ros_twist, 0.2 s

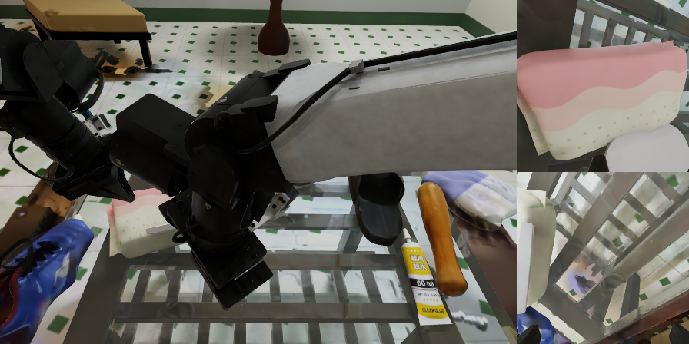R 190 41 116, 22 17 -96, -77 -58 -28, 95. L 312 178 105, 9 -35 -93, 24 -90 37, 0. Camera -34 -2 480, 72 -5 -69, -4 -100 3

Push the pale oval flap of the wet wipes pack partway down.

right_twist: {linear: {x: 0.000, y: 0.000, z: 0.000}, angular: {x: 0.00, y: 0.00, z: 0.00}}
right_gripper: {position: 0.095}
left_twist: {linear: {x: 0.003, y: -0.001, z: 0.000}, angular: {x: 0.00, y: 0.00, z: 0.00}}
left_gripper: {position: 0.000}
